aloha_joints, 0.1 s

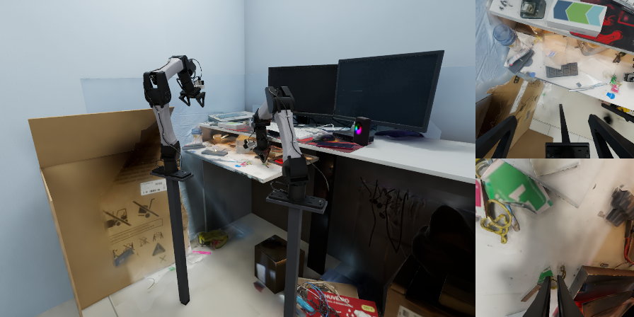R joints 41 125 93 -48 10 -46, 355 -28 23, 23 -1 -97, 97 -6 23, 10. L joints 12 77 99 -83 6 12, 282 354 317, 48 2 -88, -2 -100 -3, 92. Camera -828 -527 450, 83 46 -31, 48 -88 -2
[0.204, 1.344, 1.731, -1.450, 0.099, 0.209, 1.00, 0.723, 2.177, 1.620, -0.830, 0.170, -0.800, 0.11]

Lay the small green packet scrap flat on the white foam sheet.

[0.204, 1.344, 1.731, -1.450, 0.099, 0.209, 1.00, 0.730, 2.189, 1.601, -0.824, 0.170, -0.802, 0.00]
